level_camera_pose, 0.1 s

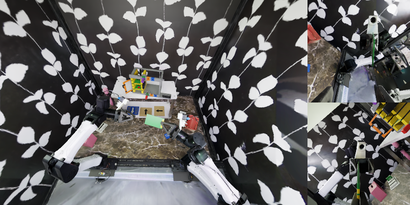R 62 516 275, -83 -25 50, 16 76 64, 3. L -122 540 329, 99 9 -13, -2 -74 -67, 56. Camera 908, 2 77 64, 100 -2 0
R516629319417475550516576564003 L470635332599509487498426433056

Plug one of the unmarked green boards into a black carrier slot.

R516629319418475551516575564000 L475627331597504478487428432056
